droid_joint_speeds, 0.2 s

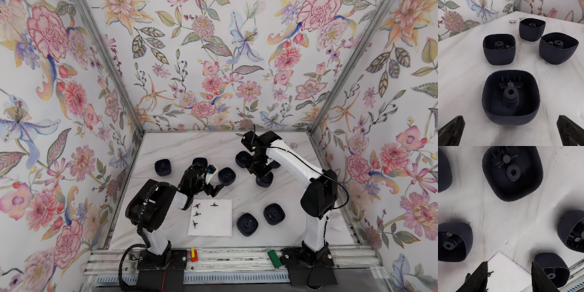R joints 33 114 107 -85 2 82, 314 -106 160, 1 -3 -100, -76 -64 1, 47. L joints -22 102 29 47 30 12, 344 74 83, 55 -75 -36, -81 -59 1, 96. Camera -126 75 910, 64 -1 -77, -2 -100 0

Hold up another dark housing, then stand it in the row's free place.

[0.00, 0.00, 0.00, 0.00, 0.00, 0.00, 0.51, -0.01, 0.02, 0.00, 0.04, -0.02, -0.02, 0.00]
